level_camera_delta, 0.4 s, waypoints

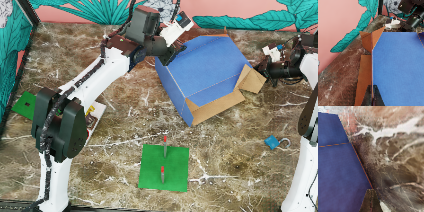R 298 839 508, -73 62 27, 58 78 -23, 0. L 56 688 515, 73 56 38, 46 0 -89, 3. Camera 873, -2 91 42, 100 2 0

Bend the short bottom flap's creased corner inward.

R500495501501500501500 L499500499500499500497
